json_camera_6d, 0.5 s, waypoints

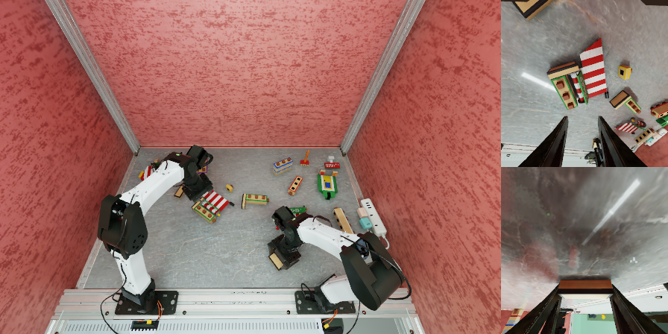R 103 355 844, -29 74 60, 58 64 -51, 62. L -187 116 897, 15 54 83, 77 -59 24, 42. Camera 893, 1 -63 -77
{"right": {"position": [0.103, 0.355, 0.844], "rotation": [0.760, -0.203, 0.618, 0.582, 0.636, -0.507], "gripper": 0.062}, "left": {"position": [-0.187, 0.116, 0.897], "rotation": [-0.620, -0.601, 0.504, 0.769, -0.592, 0.241], "gripper": 0.042}}

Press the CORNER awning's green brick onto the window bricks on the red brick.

{"right": {"position": [0.103, 0.355, 0.844], "rotation": [0.760, -0.202, 0.618, 0.582, 0.636, -0.507], "gripper": 0.050}, "left": {"position": [-0.199, 0.152, 0.911], "rotation": [-0.786, -0.350, 0.510, 0.604, -0.610, 0.513], "gripper": 0.042}}
